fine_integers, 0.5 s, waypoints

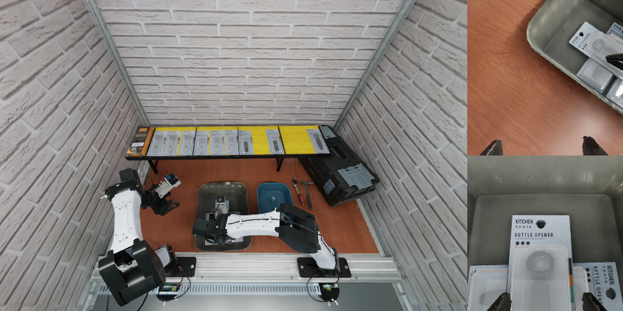R 196 103 50, 66 0 -75, 4 -100 3, 60. L 222 308 163, 36 -46 -81, -77 -64 2, 60. Camera -124 61 886, 63 -1 -78, 0 -100 1
19583,10339,4988,29240,717,10998,5989,22151,30830,16324,24992,-11584,7924,5957

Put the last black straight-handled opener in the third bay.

19465,10774,3573,29350,698,11042,5934,22154,30822,16330,24972,-11578,7945,5930
